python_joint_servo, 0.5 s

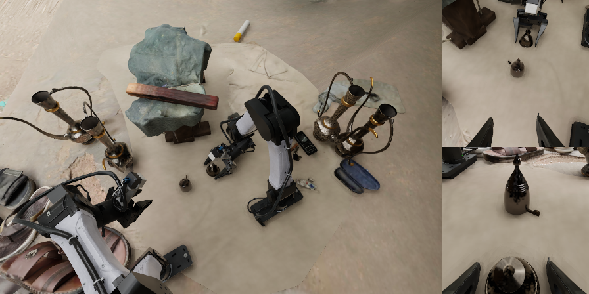R joints -1 115 44 -34 -66 -106, 233 -77 12, -9 92 -38, 100 10 -1, 70. L joints 20 65 53 -80 46 92, 189 171 179, 22 -68 -70, -94 -33 1, 44. Camera -78 51 823, 42 -23 -88, -48 -88 0
right.servo_j([-0.012, 2.011, 0.769, -0.596, -1.156, -1.842])
right.gripper.move(0.070)
left.servo_j([0.351, 1.143, 0.923, -1.389, 0.799, 1.599])
left.gripper.move(0.044)

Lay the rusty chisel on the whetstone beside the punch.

right.servo_j([-0.076, 1.741, 0.713, -0.715, -1.149, -1.672])
left.gripper.move(0.045)
